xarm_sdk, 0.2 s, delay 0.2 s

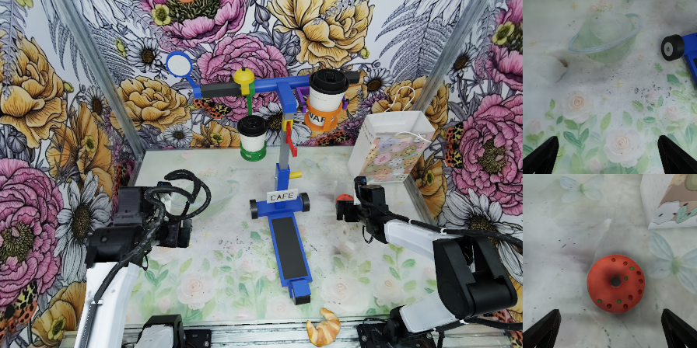R 394 -263 65, 72 1 -70, 0 -100 -1, 94. L 234 296 236, 57 -8 -82, -14 -99 0, 94. Camera -109 72 860, 64 -2 -77, -3 -100 0
right.set_servo_cartesian([393.6, -263.1, 65.4, -179.1, -45.7, -0.4])
right.set_gripper_position(845)
left.set_servo_cartesian([234.0, 296.1, 236.1, -179.8, -34.8, -8.1])
left.set_gripper_position(845)

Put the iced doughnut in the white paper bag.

right.set_servo_cartesian([397.4, -267.1, 57.6, -180.7, -45.9, 2.5])
right.set_gripper_position(850)
left.set_servo_cartesian([234.1, 296.1, 236.0, -179.7, -34.8, -8.3])
left.set_gripper_position(850)
